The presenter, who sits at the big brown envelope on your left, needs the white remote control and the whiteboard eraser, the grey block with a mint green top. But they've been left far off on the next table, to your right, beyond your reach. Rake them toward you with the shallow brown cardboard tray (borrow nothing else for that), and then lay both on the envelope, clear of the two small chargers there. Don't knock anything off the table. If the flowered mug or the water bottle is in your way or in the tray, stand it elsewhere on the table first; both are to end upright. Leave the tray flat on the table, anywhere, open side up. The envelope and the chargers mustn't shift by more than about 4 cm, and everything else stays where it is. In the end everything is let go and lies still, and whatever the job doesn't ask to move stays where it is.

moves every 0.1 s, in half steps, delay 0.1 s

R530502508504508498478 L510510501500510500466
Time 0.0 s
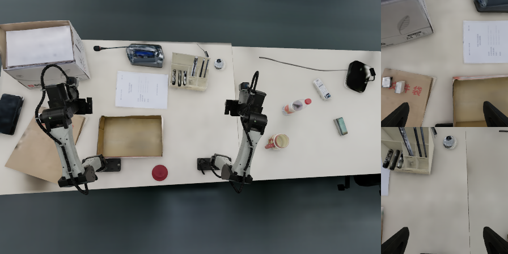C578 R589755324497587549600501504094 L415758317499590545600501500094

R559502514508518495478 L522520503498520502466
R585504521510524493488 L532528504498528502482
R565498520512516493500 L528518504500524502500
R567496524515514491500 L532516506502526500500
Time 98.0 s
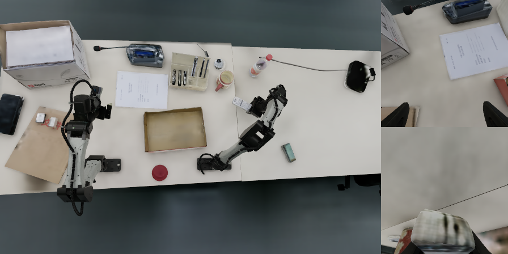C578 R625811332475596508461497408048 L435776322512577563597503477094

R392442499509464511490 L562506478506504506500
R392442499509464511490 L562506478508504506500
R390444497509462511490 L562504478508502506500
R390446493507464512490 L563502480510502507500
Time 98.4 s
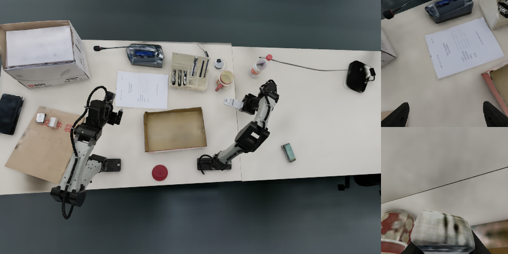C578 R612809333474596505477499403048 L449777317517577562594507466094

R386444491509462513490 L563500482512502505500
R388446489509464513490 L561502482512500505500
R391446485509464513490 L559502482512500505500
R391446485509464513490 L561502482514500505500
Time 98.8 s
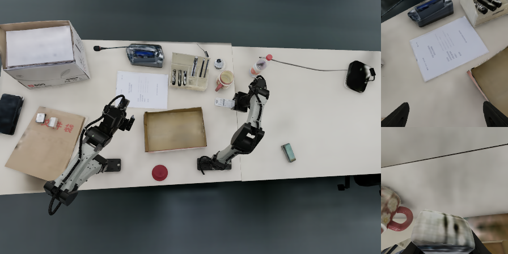C578 R598806334472596502494501400048 L463777311521575563590511457094

R391448481509464513490 L563506482514500505500
R393452479507464512490 L563510484512500507500
R393452477507464512490 L563514484512500507500
R393454475509464513490 L565512484512500507500
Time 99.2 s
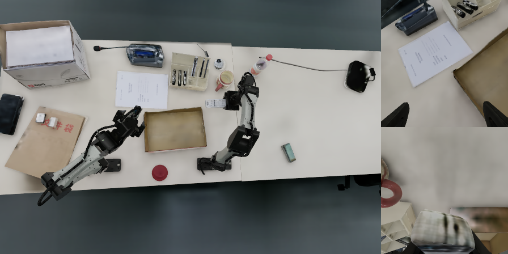C578 R585804334471596500510503401048 L475778306524573564585515450094

R395454473509464513490 L565508484514500505500
R398456471509464513490 L567506484514500503500
R399456476511464513490 L569502484516500501500
R401458474511464513490 L571498484518500501500
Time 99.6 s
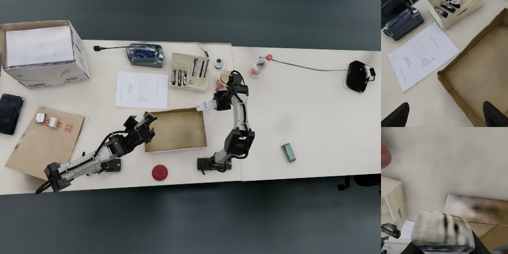C578 R572802331471596497526505404048 L487782300526572564580521444094

R397460473511464513490 L571496484518500499500
R393460473513462515490 L573492487518498497500
R393462475515462515490 L571490488518498497500
R393462475517462515490 L556488496516496495500
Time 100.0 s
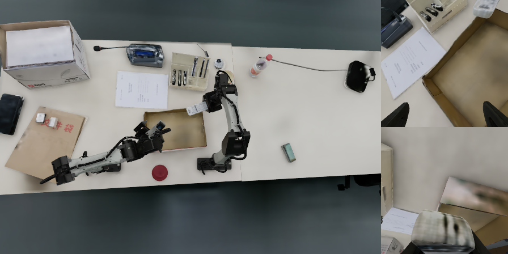C578 R558802328471595493543506410048 L499785294528570566576526440094

R395462475517462515490 L542488501514496495500
R397462475517462517490 L530486504512494495500
R395462473517462517490 L522484507510494495500
R396462471517462517490 L515484509510492495500
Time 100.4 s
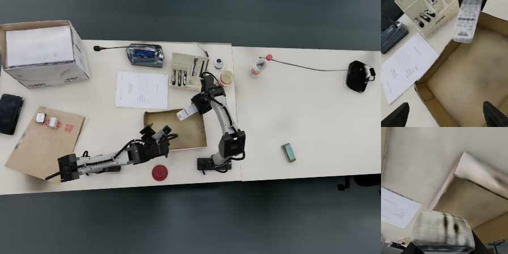C578 R544802325471595492558511419048 L504785292529568567575528439094

R398462469517462517490 L509484511508492497500
R423462479513472517490 L507486510508492497500
R433462484513476517490 L507488508506494496500
R439462486513478517490 L505488508506494496500
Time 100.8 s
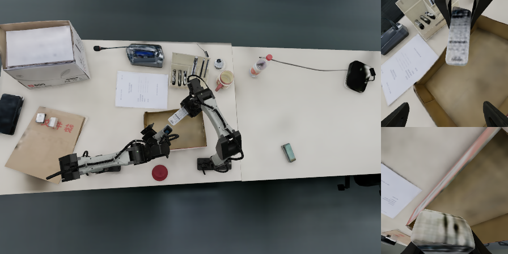C578 R534802321471595491568514428048 L504785293529567568576528441094

R435462484513476515490 L506490506506496498500
R435462484511476515490 L504492504
R445462488511480515490 L502496502
R452462495511484515490
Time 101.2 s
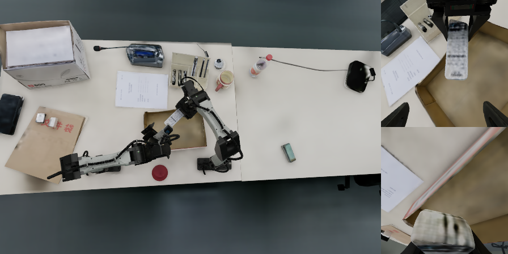C578 R527801318471595491574516434048 L505783294528565571577529443094

R456462499511484515490
R456462497509484515490
R456462497509484515490
R454462497509484515490
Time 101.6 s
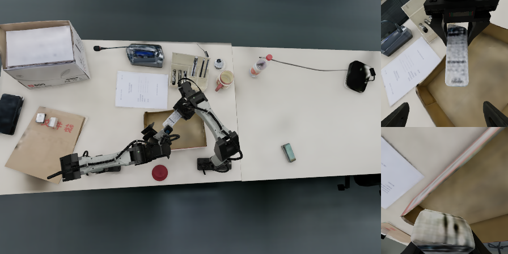C578 R525801317471595491576517437048 L505783294528565571577529443094

R456464499509484513490
R462464502509486513490
R468466504507488512490
R472470504507490512490
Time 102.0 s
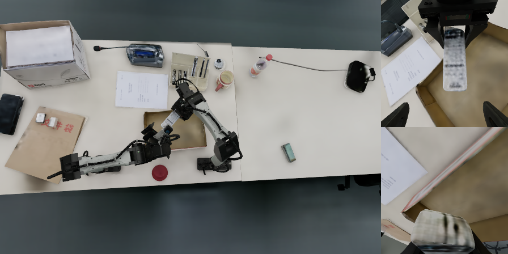C578 R523800316470595491577518439048 L505783294528565571577529443094

R474470504507490512490
R474470502505490512490
R476472500505492510490
R482480497501494508490
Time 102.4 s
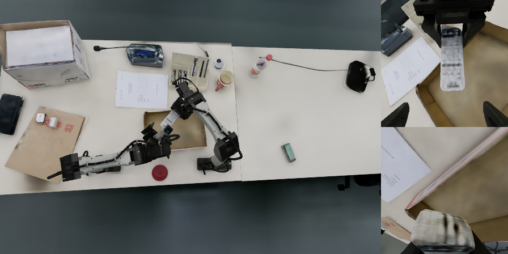C578 R521798318468594493578523442048 L505783294528565571577529443094

R490492493500496506490
R496496496
R500496498
hold
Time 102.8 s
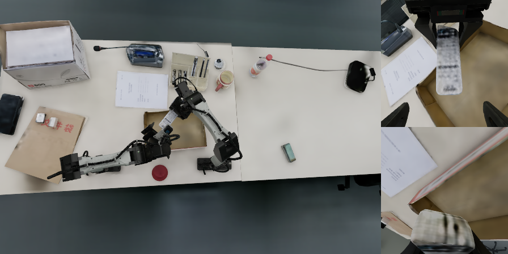C578 R519797317466594492579524443048 L505783294528565571577529443094

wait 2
L504506506
L507512512
L516528529
L521540541
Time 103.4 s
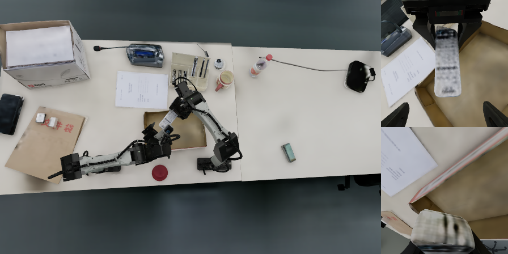C578 R519797317465593492579524443048 L506784295528564571577528443094

L525552552
L525560554
L520556539
L512548527498506502500
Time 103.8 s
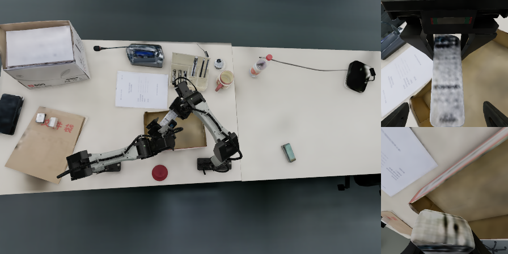C578 R519797317465593492579524443048 L511790303527564572579528445094

L505532512498506502460
L500524506498504502460
L492522501498504504460
L490524501498502506460
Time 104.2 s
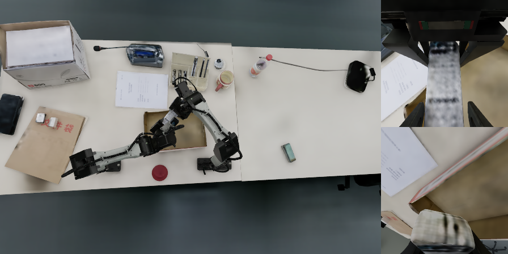C578 R519797317466594492579524443048 L513791305529563572578527444047

L490526499498504506460
L490526499498502506460
L490524499497502508460
R496498498498500502540 L488522497496502508490
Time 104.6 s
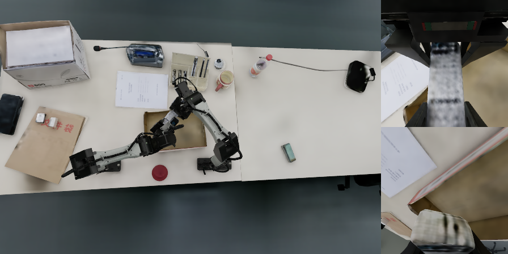C578 R520797317467594493579524443048 L513791305530562572579527444047

R496498496498500502540 L488522495496502508490
R496498498498500502540 L488520495496502508490
R500502500500502498509
R502504502 L504482504
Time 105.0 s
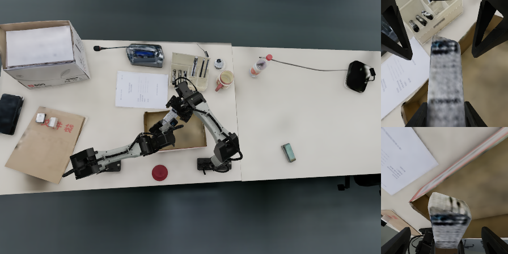C578 R519796317464593492579525444093 L511797304528567569576529441047

R504506502 L504480506504498496490
R504504502 L504480506504498496490
R504504502 L504480506504498494490
R511500511 L496478496504498494490
R519494519 L491476485504498496490
